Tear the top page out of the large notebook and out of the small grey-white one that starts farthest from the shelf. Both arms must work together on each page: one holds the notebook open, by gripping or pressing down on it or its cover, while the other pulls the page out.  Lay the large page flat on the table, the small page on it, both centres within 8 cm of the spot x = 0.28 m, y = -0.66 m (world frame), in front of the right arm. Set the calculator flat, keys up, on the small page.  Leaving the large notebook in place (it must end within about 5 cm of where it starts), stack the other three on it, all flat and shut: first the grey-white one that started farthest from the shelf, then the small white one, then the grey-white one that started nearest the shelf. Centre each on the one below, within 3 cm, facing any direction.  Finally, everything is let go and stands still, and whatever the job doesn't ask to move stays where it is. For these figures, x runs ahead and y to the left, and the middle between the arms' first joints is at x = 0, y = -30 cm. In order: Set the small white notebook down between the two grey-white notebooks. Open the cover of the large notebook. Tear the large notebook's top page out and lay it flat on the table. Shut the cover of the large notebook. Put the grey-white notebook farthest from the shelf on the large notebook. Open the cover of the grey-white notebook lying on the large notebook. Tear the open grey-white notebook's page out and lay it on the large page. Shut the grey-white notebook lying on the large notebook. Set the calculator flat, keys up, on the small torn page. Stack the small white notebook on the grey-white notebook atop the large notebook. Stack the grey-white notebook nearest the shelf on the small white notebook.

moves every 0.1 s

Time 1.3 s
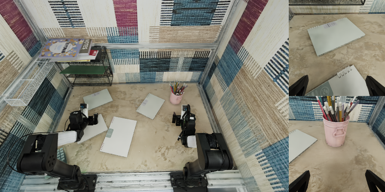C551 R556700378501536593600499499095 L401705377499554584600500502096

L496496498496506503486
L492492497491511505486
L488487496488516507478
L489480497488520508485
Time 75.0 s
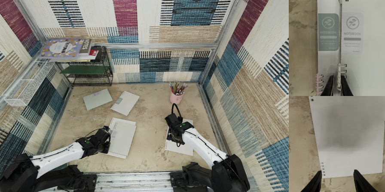C551 R541708337508596526594501466055 L434719328505592538598503480014

hold
R487498500500498508500 L500485500
R475496500500496516500 L500470500
R466495501501495520494 L491462505497501497500
R461495503501495522494 L479464507491501497500
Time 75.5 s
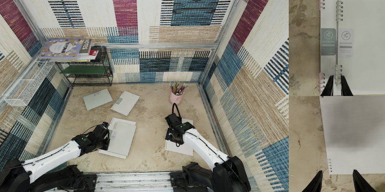C551 R536707337497597526594511469051 L434709332508591541598499482014

R462496503501495521500 L470475504486502498500
R459496502500495521500 L468485500482507497500
R457497501500495521500 L470491499481510496500
R456497501500495521500 L471494500481511495500
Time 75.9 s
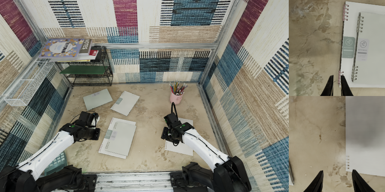C551 R525705338478594527592529474050 L421701339510595531599494487014

R456499501500496521493 L474497502481512493495
R455501500499496521493 L475500504482512491495
R456502499498496520500 L475502504483511491500
R456500500499496521500 L476507504484511490500
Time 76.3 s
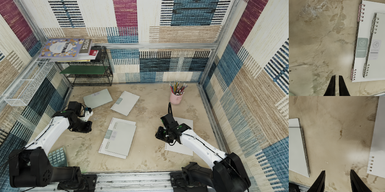C551 R514704338462589526587544477043 L409700345516597516598487485008

R455499501499496521500 L476510506485510489500
R456499501499496521500 L476513506485509489500
R455498501499496522500 L479520505484509489493
R455497501500495522500 L481524503484508488493
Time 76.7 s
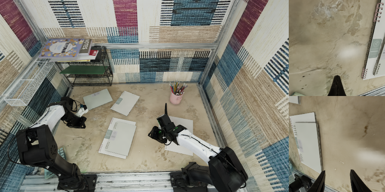C551 R503704338446581524579558479043 L398705352523597503596478483000

R456496501500495522500 L484526502484507488500
R457494502501495522500 L493517496488505490500
R460493502501495522500 L502507491492504492500
R464493501501495521500 L509499488495503493500
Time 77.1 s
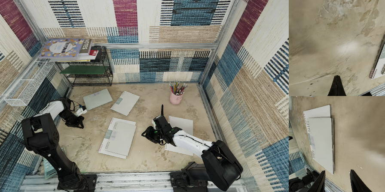C551 R493704339433571521568571481043 L392711354527596493594472481000

R470492501501496518500 L510497489496502494500
R474492500501496516500 L509498491496501494500
R477492499501496514500 L508498491496501495500
R480494498501496513500 L507498492497501496500
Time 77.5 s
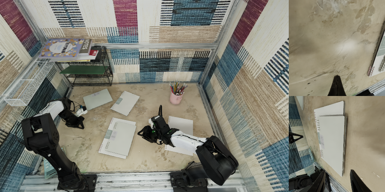C551 R487703340424562521560578482043 L394710352530595491593469480000

R482496497501496512500 L505499495497500497500
R484496496501496512500 L503500497
R484495496501495511500 L501501498
R484495496501495511500
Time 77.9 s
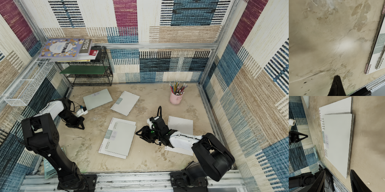C551 R484703340420556520553583483043 L395710351532594490592467481000

R487495496501496509500 L500502500
R491496495500496507500 L499502500
R493496495500497505500 L499502500
R495498495500497504500
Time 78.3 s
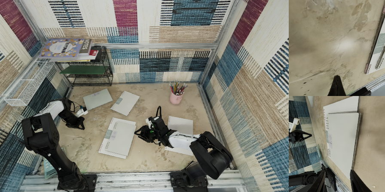C551 R482702340417553520550585484043 L395710351532594489592467481000

R495499495500497503500
R496499495500497503500
R497500495500497502500
R498501496
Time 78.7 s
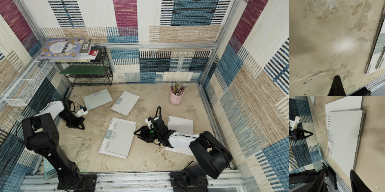C551 R482701339416551518549586485043 L395710351532594489592466481000

R499501498
hold
hold
hold
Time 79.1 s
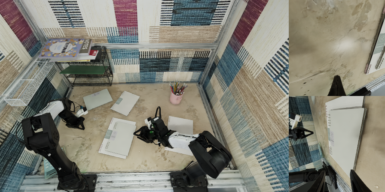C551 R481701339415550517548586485043 L395710351532594489592466481000

R497514498
R493528497
R490539495
R488538499
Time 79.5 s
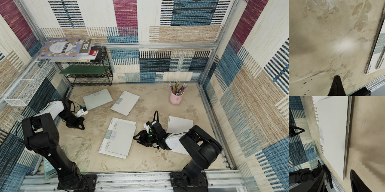C551 R480711336416553513551585483043 L395710351532594489592466481000

R489519506504503503500
R489503512506504504500
R492496512505504503500
R493497509504503501500
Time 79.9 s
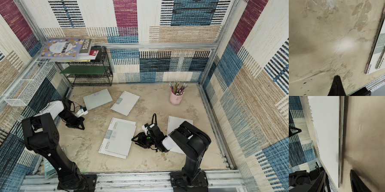C551 R477717335415551514549586485043 L395710351532594489592466481000

R490498509503503501500
R487498510502503500500
R485496512502503500500
R485497512501503500500
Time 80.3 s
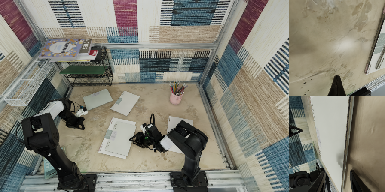C551 R473716336414550514548587486043 L395710351532594489592467481000

R487497511501503499500
R489497510501504499500
R490496510501503499500
R490496510500503499500
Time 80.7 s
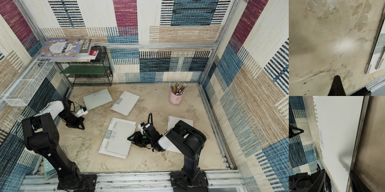C551 R470715337414549515548587487043 L395710351532594489592467481000

R489495510500503499500
R488493510500503499500
R489491509500503499500
R489490509500503499500
